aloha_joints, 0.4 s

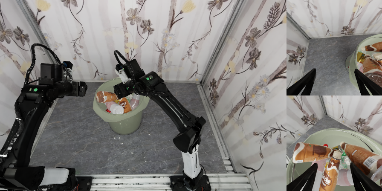R joints 42 114 131 -62 -3 5, 377 48 318, 49 51 -71, 64 -76 -10, 74. L joints -4 78 94 -57 2 -1, 366 273 345, 75 -7 -66, -10 -100 0, 89. Camera -128 -40 869, 64 -3 -77, -1 -100 2
[-0.076, 1.363, 1.646, -1.003, 0.029, -0.009, 0.99, 0.733, 1.984, 2.279, -1.075, -0.053, 0.085, 0.82]

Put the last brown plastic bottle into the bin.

[-0.076, 1.363, 1.646, -1.003, 0.029, -0.009, 1.00, 0.737, 1.946, 2.272, -1.073, -0.036, 0.097, 0.82]
